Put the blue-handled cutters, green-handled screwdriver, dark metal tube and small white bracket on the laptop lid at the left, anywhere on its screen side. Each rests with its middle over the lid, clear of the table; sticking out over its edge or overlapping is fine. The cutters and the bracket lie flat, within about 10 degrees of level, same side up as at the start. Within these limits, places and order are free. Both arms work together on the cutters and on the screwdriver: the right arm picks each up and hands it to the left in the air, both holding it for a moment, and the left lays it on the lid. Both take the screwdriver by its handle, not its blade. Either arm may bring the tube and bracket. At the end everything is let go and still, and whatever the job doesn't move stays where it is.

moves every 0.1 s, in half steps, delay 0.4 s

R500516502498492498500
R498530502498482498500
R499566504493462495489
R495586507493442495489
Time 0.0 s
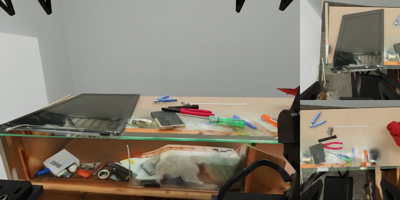C517 R563477351504588547600499492095 L424476357502588547600500496095

R490602510493424493485
R487608517497412492491
R485616521497406492486
R486624523495404493490
R488624522495402493486
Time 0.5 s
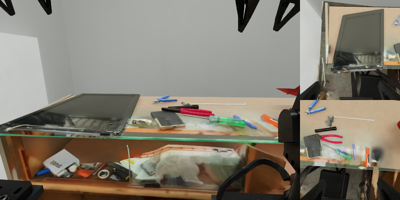C517 R564490350499592539600498508083 L424476357502588547600500496095

R488622522497402494490
R489616520497406494487
R491612516497410496492
R490586512498426498492
R491564508500442498500
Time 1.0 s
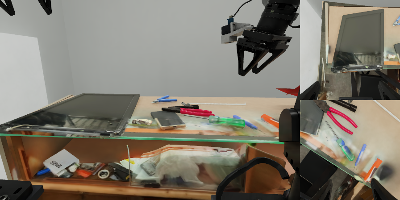C517 R563516352484596524581499558062 L424476357502588547600500496095

R490532502502462500500
R489514498500476502500
R488504492498486502500
R488504490494492503500
R488504488495494505500
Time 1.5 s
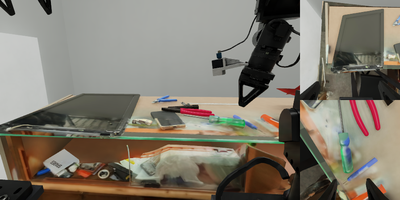C517 R564536355479597513549499587049 L424476357502588547600500496095

R488504488493496505500
R490504488493498505500
R490502488493498505500
R490500492
R493498495
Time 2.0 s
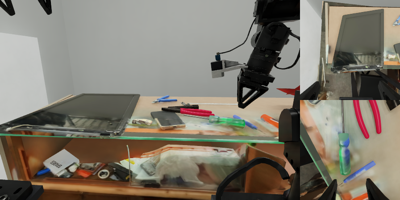C517 R564536356480597513542496591048 L424476357502588547600500496095

R496498501
R498498502
R499498504
R501496504
R501496504
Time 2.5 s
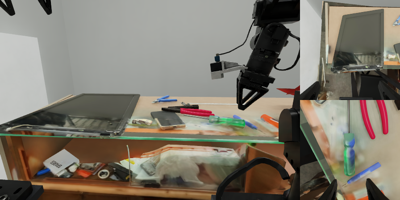C517 R563537354478597510541500591048 L424476357502588547600500496095

R501496504
R503496504
R503496504
R502498502
hold
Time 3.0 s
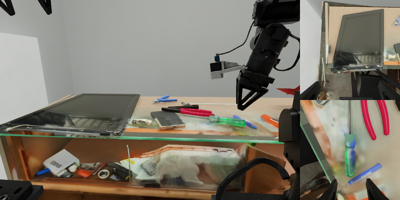C517 R562537354477597509541501591048 L424476357502588547600500496095

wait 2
R496514501
R492526501
R490548500
R486566498
R488570500
R493562505
R498548511
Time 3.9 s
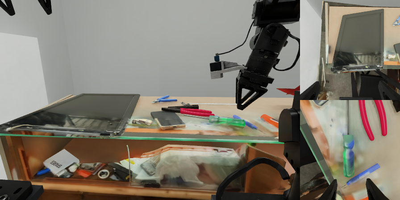C517 R562538355477597511541500591048 L424476357502588547600500496095

R499540508
R499530506
R496524503
R496516501
R495514497
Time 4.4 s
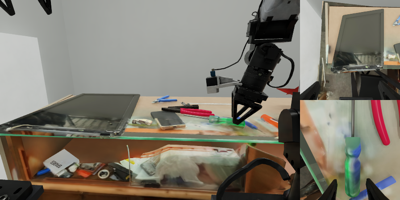C517 R560548354477597509540501592048 L424476357502588547600500496095

R495514495
R495514493
R497510494498502500488
R500506498498502500488
R500502500500500500494
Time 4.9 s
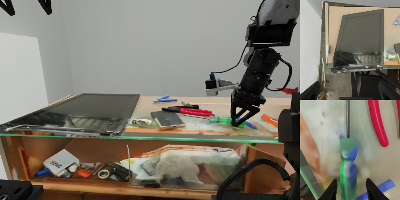C517 R560550356477597511540499592048 L424476357502588547600500496095

hold
hold
hold
R500500498500500500462
R500500498500500500462
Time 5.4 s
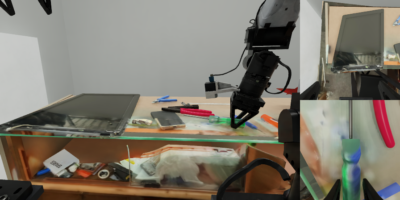C517 R560552355477597510541500591037 L424476357502588547600500496095

R500500498500500500475
R500500498500500500475
R500500498500500500475
R502480498
R504462497
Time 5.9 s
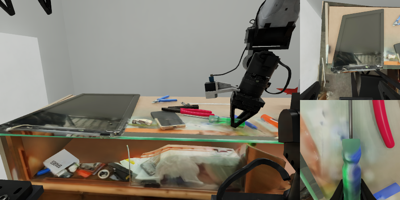C517 R560552355477597510541500591025 L424476357502588547600500496095

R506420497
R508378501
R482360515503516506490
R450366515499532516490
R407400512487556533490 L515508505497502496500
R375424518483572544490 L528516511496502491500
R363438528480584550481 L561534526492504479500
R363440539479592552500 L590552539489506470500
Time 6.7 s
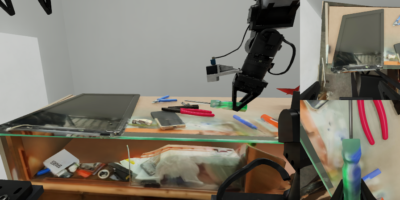C517 R560537357477597512544499590025 L424476357502588547600500496095

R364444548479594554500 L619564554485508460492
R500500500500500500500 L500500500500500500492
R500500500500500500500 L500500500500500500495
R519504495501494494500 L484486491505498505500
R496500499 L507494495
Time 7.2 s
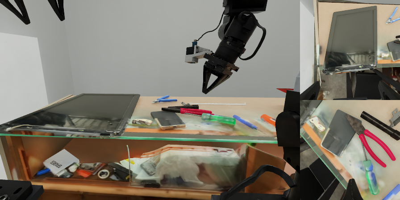C517 R533527361458590513575526561000 L436483361514590541599489491092

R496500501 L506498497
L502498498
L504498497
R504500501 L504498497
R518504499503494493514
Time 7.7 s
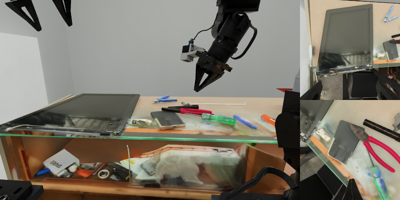C517 R532527360458590513575526561000 L435483361514590541599489491087

R532510498504488489509
R562524493508474478527
R590534490513464469519
R609544485516454463534
R613546484517448460523
R594538490516450465521
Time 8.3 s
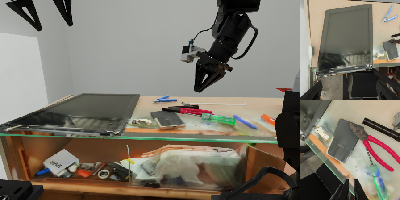C517 R534528360460591513574524563014 L436484361514590541599489491087

R575528497515456471509
R545516502511468480506
R525508506508480486500
R513504506505488493500
R509504505503492495500
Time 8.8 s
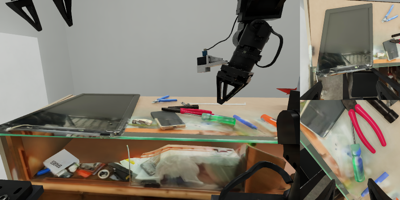C517 R552535357474596512561507579056 L436484361514590540599489491087

R507504503502494498500
R506502501
R506502501
R504500501
hold
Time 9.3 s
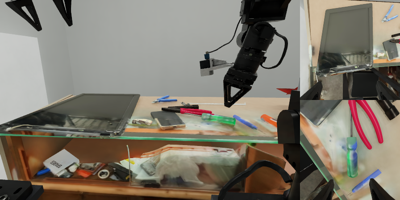C517 R556536357479597513553500585059 L436483361514590540599489491087

hold
hold
R500514502
R499528504
R497548505
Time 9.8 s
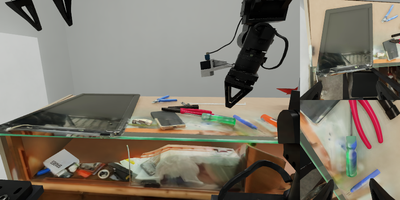C517 R556536357479597513551500586059 L436483361514590541599489491087

R495560507
R496558511
R497550515
R498536514506502497500
R498528513506502497500
R496518511
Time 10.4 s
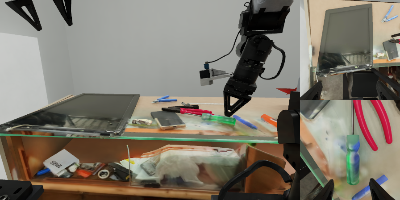C517 R556544357479597511551502586059 L436483361514590541599489491087

R495512509
R495506505
R494504503
R492502499
R492502499
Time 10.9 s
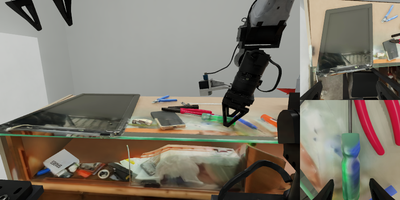C517 R557551358480597513551500586059 L436483361514590541599489491087

R491502497498502502478
R493502497498502502478
R496502499498502502487
hold
hold
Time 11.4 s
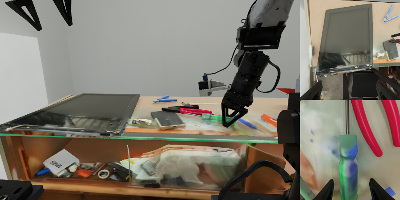C517 R557551359480597514552498586055 L436483361514590541599489491087

hold
R498498500502500500462
R498498500502498500462
R500498500500498500476
R500498500500498500476
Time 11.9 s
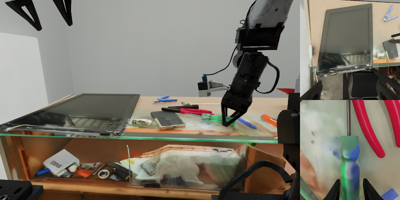C517 R556552358480597513553500585038 L436483361514590541599489491087

R500498500500500500476
R502496489
R506492479
R509478470
R511462468
R512422478
R514390487
R491368504503508506490
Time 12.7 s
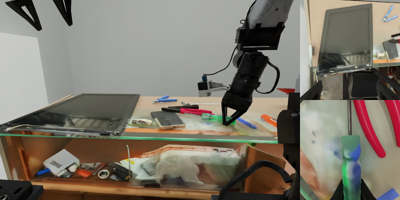C517 R556552357480597513552500585025 L436483361514590541599489491087

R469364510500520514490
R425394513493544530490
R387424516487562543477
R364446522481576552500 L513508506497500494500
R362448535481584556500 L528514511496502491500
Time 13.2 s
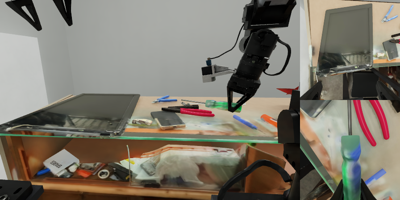C517 R557537356480597514554499584024 L436483361514590541599489491087

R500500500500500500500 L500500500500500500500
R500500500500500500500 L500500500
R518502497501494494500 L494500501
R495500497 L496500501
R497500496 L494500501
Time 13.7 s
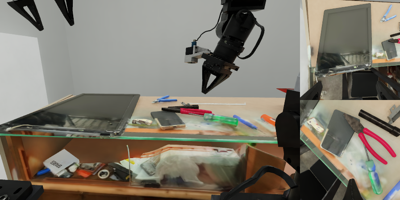C517 R536528359464592514574519564000 L437483361515590540599489490087

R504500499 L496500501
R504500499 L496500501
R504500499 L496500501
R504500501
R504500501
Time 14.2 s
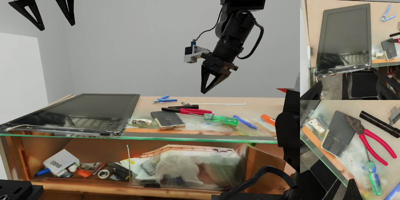C517 R537528358465592514574518565000 L438483361514590541599489489087

R502498502
hold
hold
hold
R513502502504494497514
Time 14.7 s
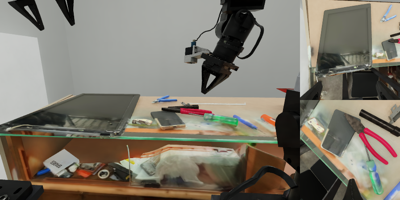C517 R537528358465593513574519565000 L437483361514590541599489490087

R525508502505490495509
R551520501508478486527
R575530499511468480519
R589538496514458475534
R591540496516452473523
R572536495514456477521
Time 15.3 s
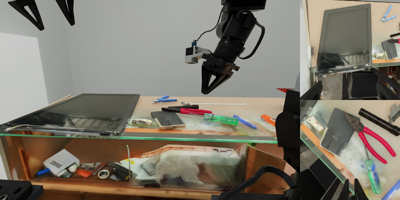C517 R540529358467593513573516567017 L437483361514590541599489490087

R554532497511462480510
R530520497508472486506
R514514498505480493500
R506510497501488496500
R503510495500492498500
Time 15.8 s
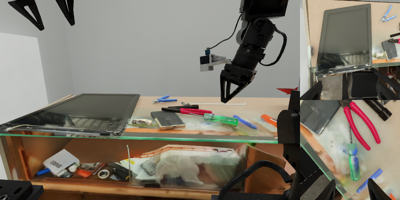C517 R555534358476596514561504579056 L437483361514590541599489490087

R503510495
R501508496
R501506496
R499506496
R500504498
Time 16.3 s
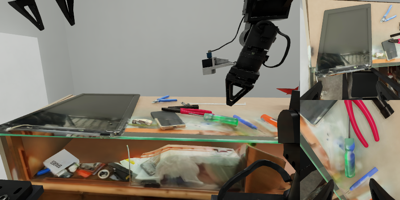C517 R557535358479597514554500584059 L437483361514590541599489490087

hold
hold
hold
hold
R500516500
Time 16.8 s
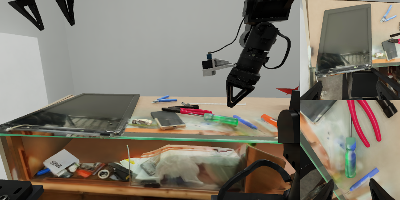C517 R557536357479597514552500585059 L437483361514590541599489490087

R498534502
R498554502
R497562507502502500500
R498556513
R499548518506502499500
R502534520508502499500
R499526518506504499500
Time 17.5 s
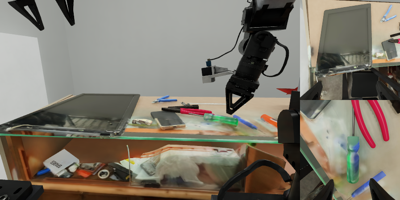C517 R557542356478597511552502585059 L437483361514590541599489490087

R498516513506504499500
R498508513
R499504508
R499500506
R497500507
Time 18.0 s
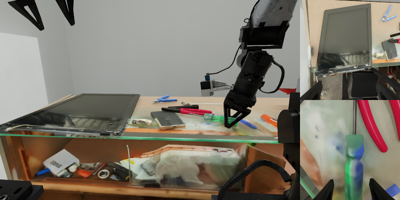C517 R557552357478597512553501585059 L437483361514590541599489490087

R497500507
R497500507502502500478
R499500506502502500478
R499500506502500500486
R499500504
R499500504
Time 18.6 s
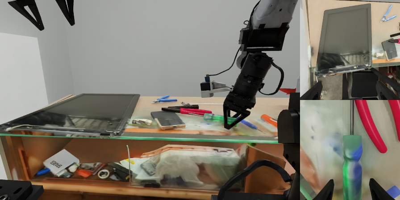C517 R557552357479597513553500584055 L437483361514590541599489490087

R499500504
R499500504500498500462
R498500502500498500462
R501500504500500498476
R502500502500500498476
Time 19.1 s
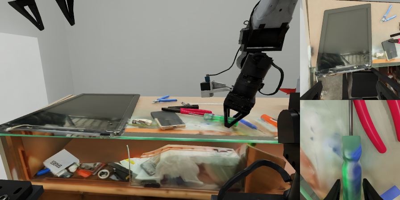C517 R557552357479597514554500584038 L437483361514590541599489490087

R502500502500500500476
R503496493
R504492487
R502486479
R503482473
R501482473
R500484476
R501484482
R501484482
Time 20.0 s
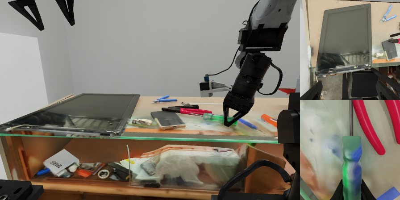C517 R557552358479597514554499584025 L437483361514590541599489490087

R501484482
R501484482
R500484486
R499488492
R497496496
hold
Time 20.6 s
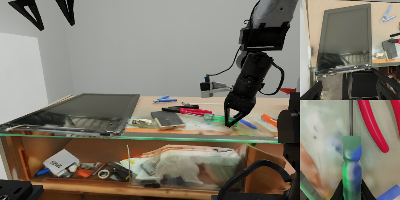C517 R557552356479597514554500584025 L437483361514590541599489490087

hold
hold
hold
R498486500
R500470500
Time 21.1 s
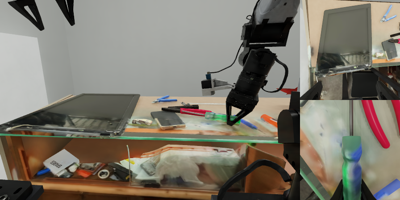C517 R557550354479597513553500585025 L437483361514590541599489490087

R502440500
R505412505
R496392511503504504490
R483390509499510506490
R441414510490528522490
R405434515482546536490
R376450522475560545490
R367454532474568549490
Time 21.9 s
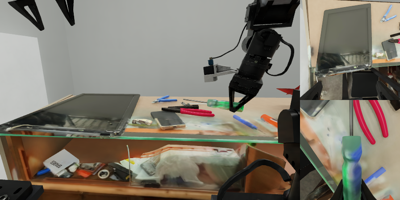C517 R558538355479597515554498584025 L437483361514590541599489490087

R369460541475576551490 L515508505499502494500
R370466545475578553490 L528516511496504491500
R369472552475580553490 L561534526492506479500
R370474559477580555490 L590550539489506470500
R369478562477580555490 L619564550485506460493
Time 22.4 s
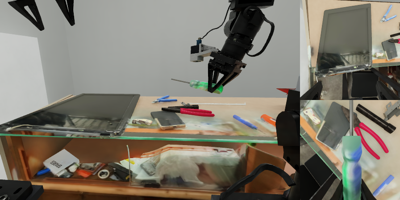C517 R540526358466593513572517567025 L437483361514590541599489490087

R371480561477580555490 L632568558483506452493
R377478562483576552490 L639566565485504448493
R386474565486572549490 L644564566486504446500
R410470563493560542490 L648562565488504445500
R430466561500548535490 L649560563488506445500
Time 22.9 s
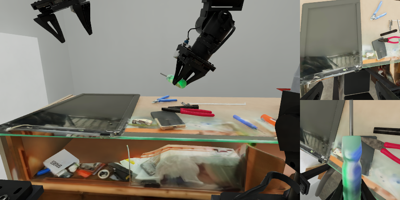C517 R514524364446582518584550521025 L453493367530590531595473487081

R456468552504534524490 L641554560489506447495
R475474543507522515490 L632548558489506449495
R488480535510514508490 L605534544492504457500
R491484530511508504490 L585520532494504465500
R492488526511506502490 L554502517498502476500
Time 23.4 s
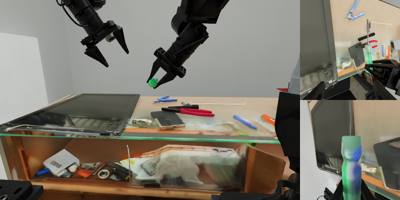C517 R498523369438573529574567489025 L478508379556581519583445489076

R492488524513504502490 L534496506499502484500
R492490522510502500490 L521494502500502490500
R495492515508502501490 L516498499501502494500
R498496511 L514500498501504494500
R499498506 L513502496
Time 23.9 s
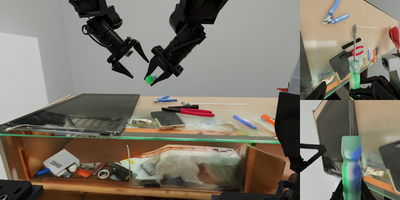C517 R497522371438571532571569485025 L491513385570570515572431492074

L511502494
L507506495
L503508495
L500506498
L500506498
